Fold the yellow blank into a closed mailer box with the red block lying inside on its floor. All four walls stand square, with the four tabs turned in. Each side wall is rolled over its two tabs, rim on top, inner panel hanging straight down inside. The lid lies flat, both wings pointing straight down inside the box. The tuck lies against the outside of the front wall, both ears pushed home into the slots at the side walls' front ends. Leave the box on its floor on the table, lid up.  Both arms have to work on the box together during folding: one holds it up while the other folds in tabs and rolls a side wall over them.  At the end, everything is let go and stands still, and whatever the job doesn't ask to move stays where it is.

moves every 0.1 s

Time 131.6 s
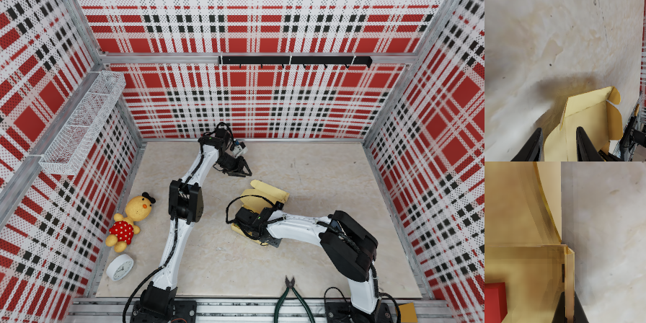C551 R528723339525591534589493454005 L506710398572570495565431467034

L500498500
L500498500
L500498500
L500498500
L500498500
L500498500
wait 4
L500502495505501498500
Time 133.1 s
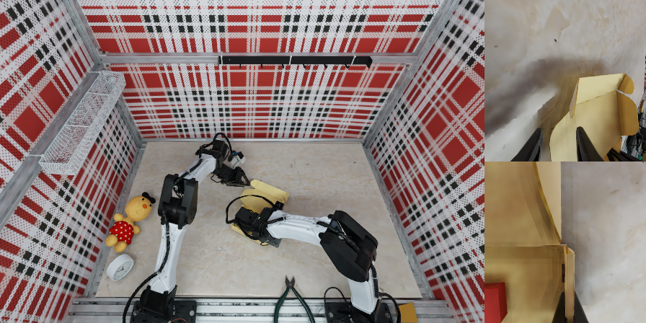C551 R528723339525591535589493454005 L504717390574567497562430464034

L507487510530500486500
L505488511523500489500
L504487512516500493500
L504484514512500495500
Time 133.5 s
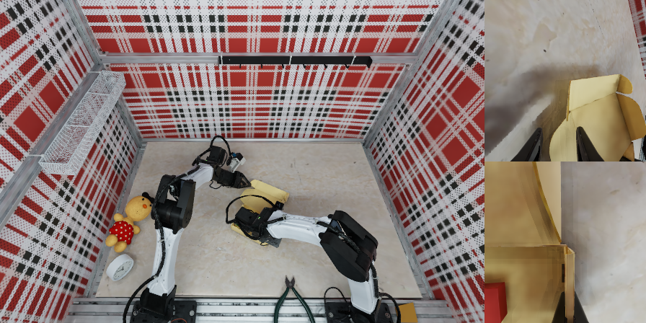C551 R528723339525591535589493454005 L506717391579560508556433452034

L502486509508500496500
L507493506505500497500
L511498505504500498500
L514503504503500499500
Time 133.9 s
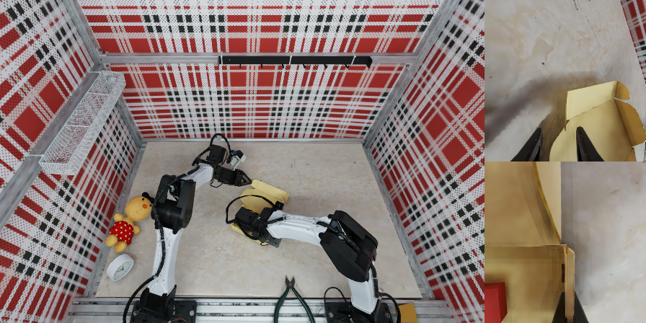C551 R528723339525591535589493454005 L507715393581558511555434449034

L512504502
L512508501
L512511501
L511513502
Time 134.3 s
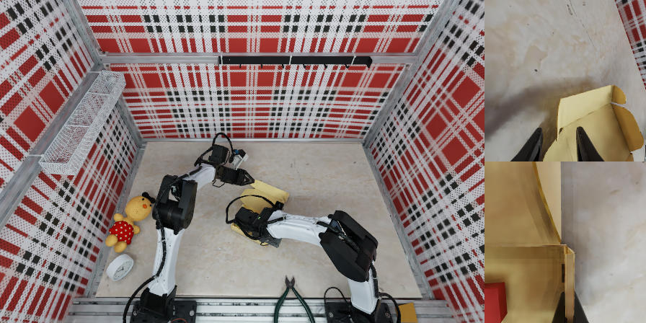C551 R528723339525591535589493454004 L510714393582557512554434448034

L510516503
L510518503
L510520504
L508520503
